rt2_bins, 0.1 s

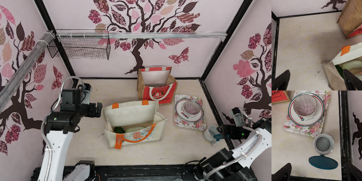R 172 -439 212, 56 8 -83, 3 -100 -7, 96. L 266 277 308, 71 -12 -70, -17 -99 0, 95. Camera -124 68 896, 64 -3 -77, -2 -100 2

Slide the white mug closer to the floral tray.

0 134 127 123 130 142 129 0 128 128 128 128 128 128 0
